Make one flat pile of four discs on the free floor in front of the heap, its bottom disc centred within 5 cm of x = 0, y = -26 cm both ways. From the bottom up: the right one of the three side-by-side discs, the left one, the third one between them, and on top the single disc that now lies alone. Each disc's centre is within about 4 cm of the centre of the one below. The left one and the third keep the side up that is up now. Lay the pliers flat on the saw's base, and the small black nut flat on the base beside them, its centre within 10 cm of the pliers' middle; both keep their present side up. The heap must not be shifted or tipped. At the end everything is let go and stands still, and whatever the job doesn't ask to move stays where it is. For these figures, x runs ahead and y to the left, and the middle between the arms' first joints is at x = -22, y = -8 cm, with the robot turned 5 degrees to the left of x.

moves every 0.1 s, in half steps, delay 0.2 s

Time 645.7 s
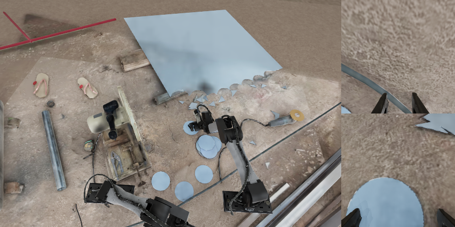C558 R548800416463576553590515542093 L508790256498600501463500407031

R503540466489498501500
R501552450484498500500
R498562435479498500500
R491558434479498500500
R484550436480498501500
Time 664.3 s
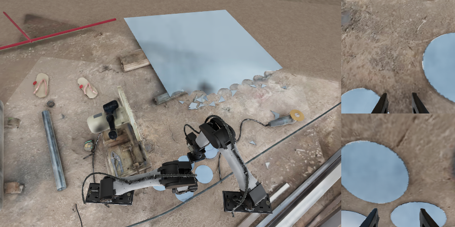C558 R542795344493599490593510535051 L507796330482570569598515510031

R496484539514500499500 L486496525517488493500
R496488529510500501500 L486496525517488493500
R498496517 L486498528518486495500
R501500508 L485498529518486495500
L486496522515490498500
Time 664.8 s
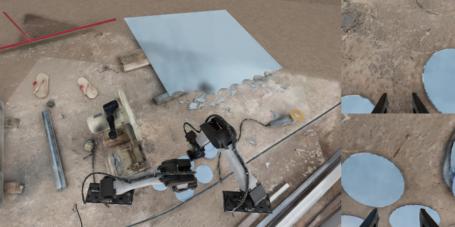C558 R542793348494600496594507535051 L507796334482568571598507519031

L481496515511494502500
L484498510510496504500
L484498510509498505500
L484498510509498505500
L482498508509498505500
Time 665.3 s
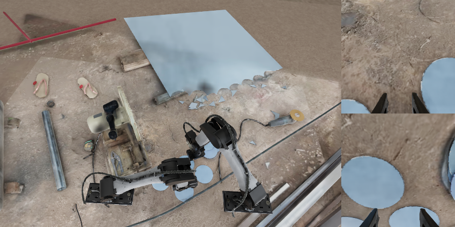C558 R542792349494600497594507535051 L507796336481566573597502523031

L485500508506498505500
L490498505
L495498503
hold
hold
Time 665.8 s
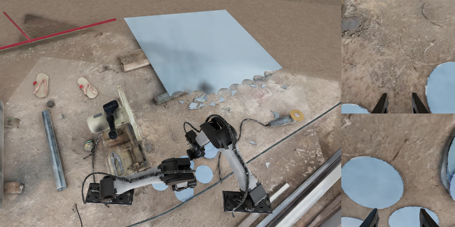C558 R542792349494600497594507535051 L505796337479563575597503524031

hold
hold
hold
hold
hold
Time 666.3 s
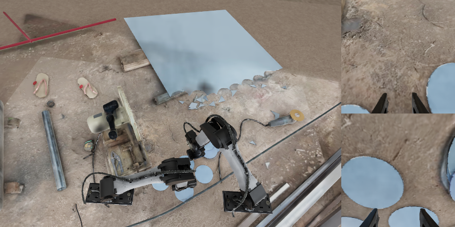C558 R542792349494600497593507535051 L505795337479562575597504524031

R500522500 L514500493
R500542503 L526500488
R503554500 L523516489
R511560488 L509532489
R514554481495500496500 L491542489
R509546487 L484542491
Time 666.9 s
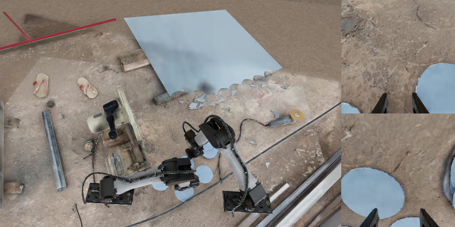C558 R540796352493600499593507535051 L509796337479562575597501525031

R505538491 L491532492
R505532491 L502522494
R506528487 L505516494
R509526484 L504516495
R509522484 L498518490494502500500
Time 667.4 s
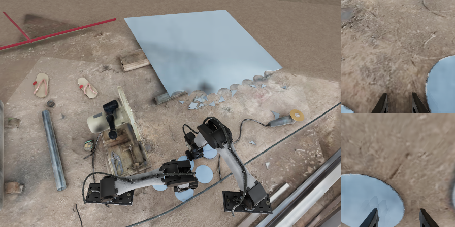C558 R541802351493600498593507535051 L507802337478562575597504525031

R509520484 L493520486492502501500
R509516484 L498518485489502501500
R509516484 L503520484487502499500
R510516482 L509518487487502499500
R509516484 L515518489487502499500
R505510488 L522518493489502498500
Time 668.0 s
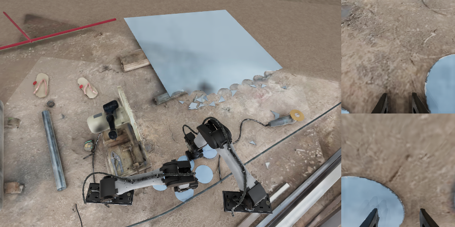C558 R541803351493600498593507535051 L508804337478562575597504525031

R502504494 L525518495490502499500
L525518495490502502500
L524518497490504502500
L527518497489504501500
L528518498490502499500
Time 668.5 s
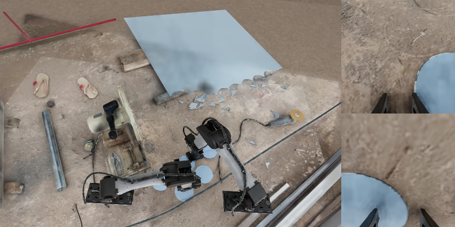C558 R542805349494600497593507535051 L513804338478563575597503525031

L528518498490502496500
L527516497491502495500
L522516496491502492500
L527514497492502488500
R488498495498500506500 L527514497492502488500
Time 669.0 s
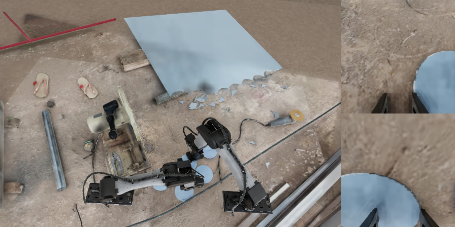C558 R542805350495600497594506535051 L516804339478563575597505525031

R481496491495498509500 L527514497493502486500
R481496491495498509500 L527514497493502486500
R477492490494498513500 L524514494492502488500
R471490488492498515500 L521516494492502488500
R465488485491498516500 L517516493491502489500
R462486483491496519500 L515516492492502491500
R459486483491496519500 L512516492492502491500
R459482483491496519500 L512516492492502491506
R459480483491496519500 L512516492492502491506
R459480483491496519500 L515516492491502489500
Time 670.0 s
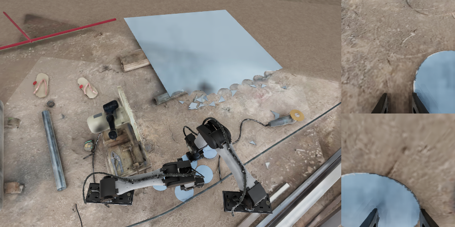C558 R542805350495600497593506535051 L516804339478562575597505525032

R459480483491496519500 L518516492491502489500
R459480483490496518500 L517516493491502489500
R459480483490496518500 L518516492491502489500
R459480483490496518500 L518516492491502489500
R459480483490496518500 L518516492491502489500
R459480483490496518500 L518516492491502489500
R459480483490496518500 L518516492491500489500
R461478484490496518500 L518516492491502489500
R461478484490496518500 L519516493491502489500
R462476486491496516500 L519516493489502491500
R464474487491496516500 L519516493489500491500
R465474488492494515500 L519516493489500491505
R464474492494494513500 L521516494491500489505
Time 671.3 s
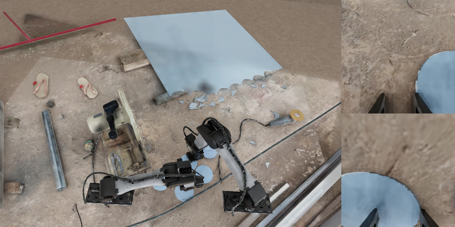C558 R542805349494600497593506535051 L516803338478562575597505524036

R464472495495494512500 L522516493491500489500
R463468500498494509500 L524516494491500486500
R465466501499494507500 L524516494491500486500
R466466505502494504500 L524516494491500486500
R465468507502494507500 L524516494491500486500
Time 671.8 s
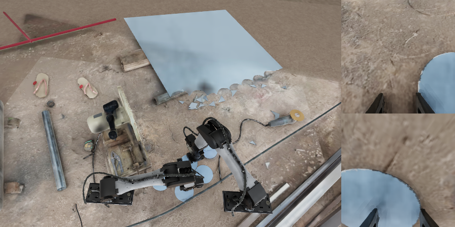C558 R543805348495600495593506536051 L515803338477562575597507524040

R464472508502496507500 L524516494491500486500
R464474508501496508500 L524516494491500486500
R464474508501496508500 L524516494491500486500
R464474508502496510500 L524516494491500486500
R464476511502498510500 L524516494491500486500
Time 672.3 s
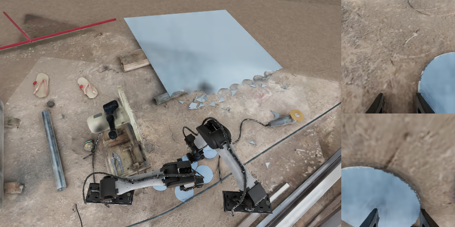C558 R543804347498600495593504537051 L515803338477562575597507524040

R465482509502498510500 L524516494491500486500
R470490503501498511500 L525516495491500486500
R470492503501498511500 L524516494491500486500
R470492503501498511500 L527516494491500486500
R473492500501506511500 L524516494491500486500
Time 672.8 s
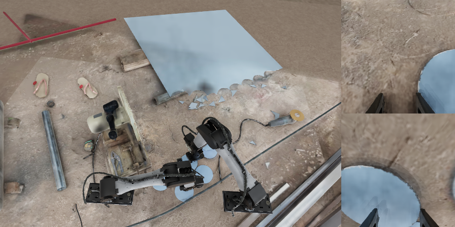C558 R543801348498600495593503537051 L515803338477562575597507524040

R476492497501512511500 L524516494491500486500
R477492493499518510500 L524516494491500486500
R478494492499522510500 L524516494491500486500
R478494492501524511500 L524516494491500486500
R477494490502526510500 L524516494491500486500
R477492493502528510500 L524516494491500486500
R474492499504528511500 L524516494491500486500
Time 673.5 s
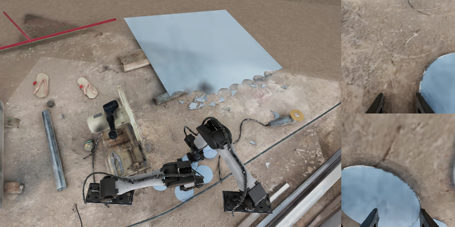C558 R544801346499600495596503527051 L515803338477562575597507524040

R473492503505528512500 L527516494491500486500
R472490508508528512500 L527516494491500486500
R471490509508528512500 L527516494491500486500
R471490512508530512500 L527518494491500486500
R470490516508530512500 L527518494491500486500
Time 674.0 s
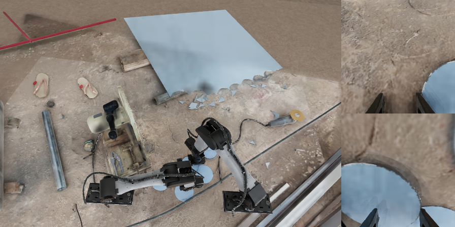C558 R545801341499600494599502513051 L515803338476562575597508524040

R470490519511530512500 L527516494491500486500
R470490522511528512500 L529516494492500485500
R472490523511528512500 L531516495492500485500
R476490527512520511500 L538514496492502482506
R481490531512514511500 L542514497492502482506
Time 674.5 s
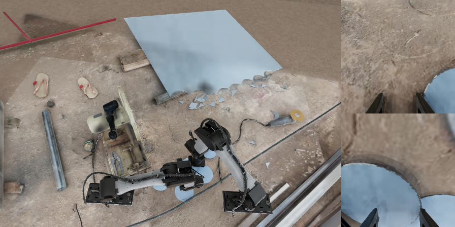C558 R545801338499600493600501498051 L515803338476562575597508524041

R487492533512510511500 L549514498493502481509
R494494534512508511500 L555514501493502478506
R498498536514508512500 L558514500493500475508
R501500538514506512500 L559516499493500475506
R508502539515506508500 L552518495491502476500
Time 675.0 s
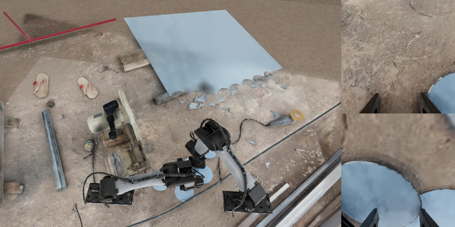C558 R545801336497600493600502493051 L515803339475561576597509524051

R519504530511506502500 L541518493490502481500
R528506522511506496500 L526522488489502485500
R534506519509504492500 L517524486488502489500
R542500518509504487500 L519522490488504489500
R549492519507504482500 L521522492489506488500
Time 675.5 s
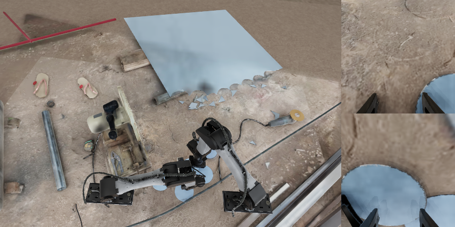C558 R544801338491600496599508491051 L517803340477561576597506525055

R553482512509500484500 L520520496491518489476
R556472509512494484500 L516518500491528489476
R554468505513490485500 L511512502490534494487
R552468508516488488500 L505508504490538499500
R549468511518486489500 L509508508490540502500
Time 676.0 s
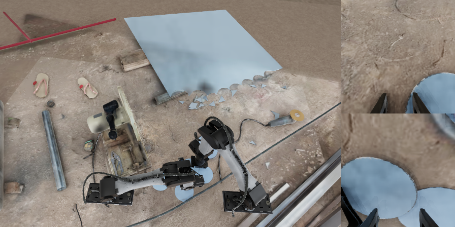C558 R547798336493600496600507494051 L520803341487561578598498518033

R550468512519486490500 L508510509490540505500
R549470514519486490500 L506510511492540506500
R548470515519486490500 L505510512492540506500
R546470514519486490500 L505510512492540506500
R546468514521486492500 L505508512492538506500
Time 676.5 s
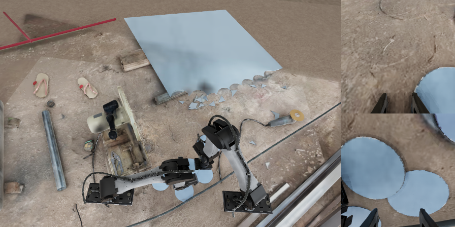C558 R552791332492600500600508505051 L519803342503561579600499497032

R546468511519486490500 L506508511493538508500
R545468513521486489500 L506508511495540506500
R552468508522480490500 L502510513498546506500
R557468505524476491500 L504510514497550503500
R552478508522482490500 L503510508497542503500
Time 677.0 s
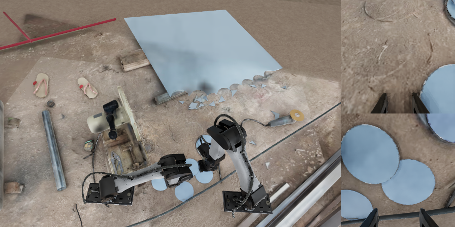C558 R556784329491599504598508518051 L518804346516564576597503478032

R547488510524482491500 L502514504496544505500
R542498513524482491500 L503518500496544507500
R543498514524482491500 L500520497496544507500
R539502516518488492500 L498520493495534509500
R538504514516490490500 L495520485493524508500
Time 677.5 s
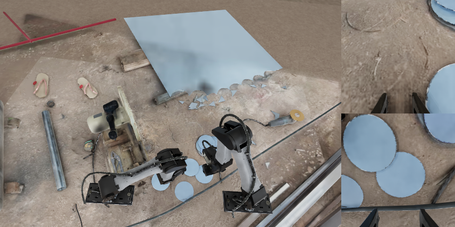C558 R561780326488599510594508532051 L519804350531563571591502458032

R537506509514492491500 L493520481493518508500
R541508501514492491500 L492520479493514508500
R545510494511492488500 L490520481495510506500
R546512490509492489500 L490520481495510506500
R540510497509494489500 L490520481493508505500
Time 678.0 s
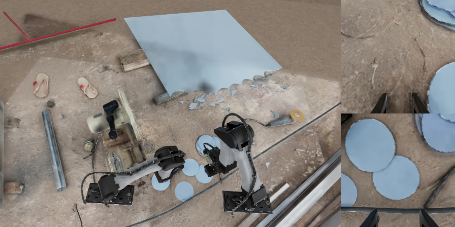C558 R563779326486598517591506542051 L519804351537563568587503450032

R533508502508498491500 L490520481492506506500
R529508504506502490500 L489520482493506508500
R527508502505504491500 L489520485493504508500
R530510499504506490500 L489520485493504508500
R531510495501506490500 L488520484493504508500
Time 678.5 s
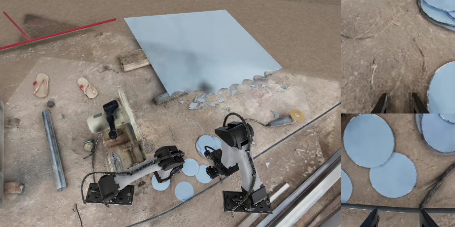C558 R565779326485597519588505547051 L519804351538563568586503449032

R528508495501506490500 L489520485493504508500
R518504500501504493500 L486520485493504508500
R510502504 L488520487493504508500
R506502502 L488520484493502508500
L488520484493502508500
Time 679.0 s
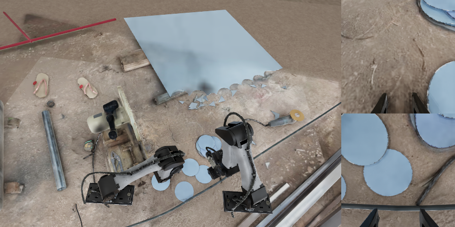C558 R568780325488597520589502545051 L519804351539563568586503448032

L486520485493502508500
L486520485493502508500
L489520485493502508500
L487518473493496508500
L486516461493488508500
L494516458492490506500
L500518460490496505500
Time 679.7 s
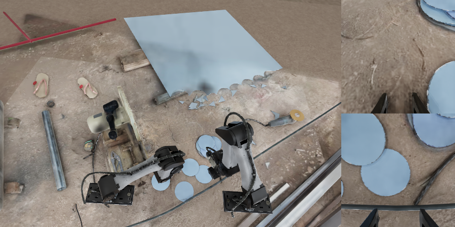C558 R568780325489597520589501545051 L519804351538563568586503449032

L506518468489500506500
L514518469489502506500
L520518467491502508500
L526518461489504509500
L529518461489506509500
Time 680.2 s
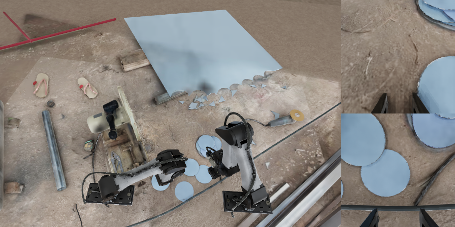C558 R568780326489597521589501545051 L520804347536562570588502453032

L531520458488508508500
L534520458485508508500
L535520457485508508500
L537520455485510508500
L537520455485510508500
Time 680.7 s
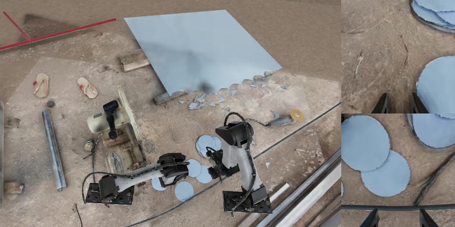C558 R568780325489597520589501545051 L524804345535561571589503454031

L537520455484510510500
L538520454484512510500
L534520455484512510500
L533522457483512507500
L524520463483514507500
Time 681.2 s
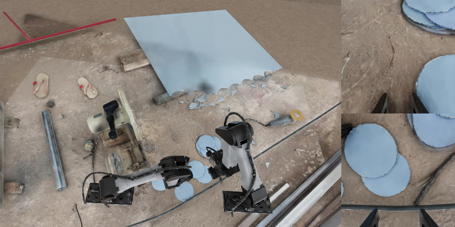C558 R568780325489597520589501545051 L530804343534561572589503455031

L520516467483514504500
L508512475488512505500
L502508483489510504500
L501506487490508505500
L499502492492506503500
